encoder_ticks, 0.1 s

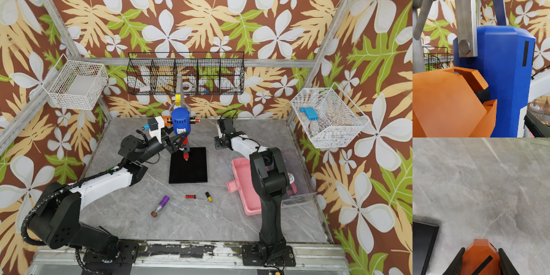R joints 19 118 88 -22 2 4, 507 -136 67, 57 16 -81, 25 -97 -1, 36. L joints -28 84 48 56 30 -9, 349 29 352, 49 -82 29, -86 -52 -1, 62. Camera -127 -66 871, 64 1 -77, 2 -100 0
2265,3396,3045,1800,2074,2093,36,1735,3008,2598,2683,2388,1946,62

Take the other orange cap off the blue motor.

2269,3423,3002,1870,2079,2088,24,1740,3009,2599,2685,2391,1945,50
